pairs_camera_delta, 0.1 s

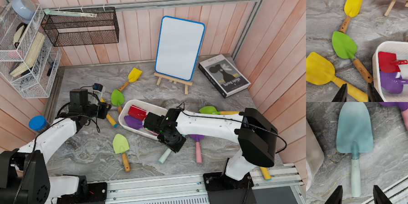R 82 186 790, 10 48 87, 80 49 -36, 40. L -219 18 851, 35 -19 92, 93 19 -32, 28. Camera 846, -2 -55 -84

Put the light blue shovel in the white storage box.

R: position x=+0 y=+18 z=+29 grip=+1 | L: position x=+0 y=+0 z=+0 rotation rx=+0.1 ry=+0.0 rz=-0.1 grip=-1
